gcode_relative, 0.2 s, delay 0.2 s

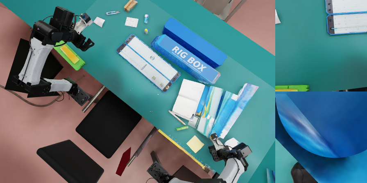R 339 -518 14, -2 0 -100, 87 -49 -2, 48. L 274 437 303, 48 -3 -88, -4 -100 1, 95. Camera 160 -37 1091, 11 11 -99, 68 -73 -1

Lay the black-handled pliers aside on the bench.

T1 G91 G1 X-0.9 Y0.5 Z0.0 A0.2 B0.3 C-0.1 S66.3
T2 G91 G1 X-10.7 Y11.4 Z-18.9 A1.3 B-1.8 C7.8 S89.6
